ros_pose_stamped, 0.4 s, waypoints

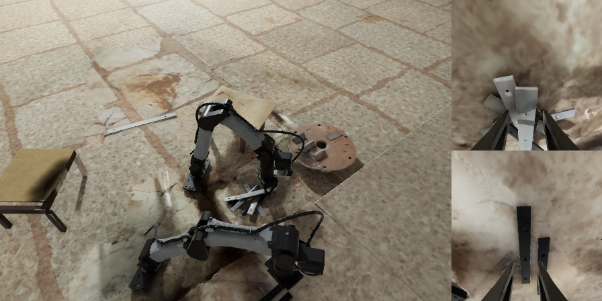R 468 -196 158, 8 0 -100, 81 -58 7, 32. L 337 225 42, 12 -9 -99, 54 -83 14, 45. Camera 408 -583 1112, -21 66 -72, 95 31 0
right_pose: {position: {x: 0.4676, y: -0.1958, z: 0.1578}, orientation: {x: 0.889, y: 0.456, z: 0.037, w: 0.018}}
right_gripper: {position: 0.0323}
left_pose: {position: {x: 0.3372, y: 0.2253, z: 0.0423}, orientation: {x: 0.955, y: 0.286, z: 0.045, w: 0.060}}
left_gripper: {position: 0.0447}

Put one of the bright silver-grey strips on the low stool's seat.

right_pose: {position: {x: 0.4696, y: -0.1928, z: 0.1872}, orientation: {x: 0.885, y: 0.459, z: 0.077, w: 0.031}}
right_gripper: {position: 0.0326}
left_pose: {position: {x: 0.3381, y: 0.2253, z: 0.0414}, orientation: {x: 0.955, y: 0.285, z: 0.046, w: 0.060}}
left_gripper: {position: 0.0435}
